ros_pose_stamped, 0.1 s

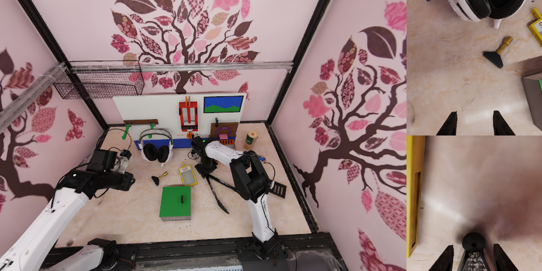R 349 -98 26, 0 0 -100, 59 -81 0, 43. L 259 244 172, 45 -12 -88, -26 -96 0, 38. Camera -73 -51 817, 66 -4 -75, -5 -100 1
right_pose: {position: {x: 0.3494, y: -0.0976, z: 0.0256}, orientation: {x: -0.951, y: -0.310, z: -0.002, w: 0.000}}
right_gripper: {position: 0.0433}
left_pose: {position: {x: 0.2592, y: 0.2439, z: 0.1724}, orientation: {x: 0.961, y: -0.129, z: 0.241, w: 0.031}}
left_gripper: {position: 0.0376}

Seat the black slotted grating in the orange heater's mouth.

right_pose: {position: {x: 0.3438, y: -0.1013, z: 0.0320}, orientation: {x: -0.951, y: -0.310, z: 0.011, w: 0.000}}
right_gripper: {position: 0.0444}
left_gripper: {position: 0.0388}
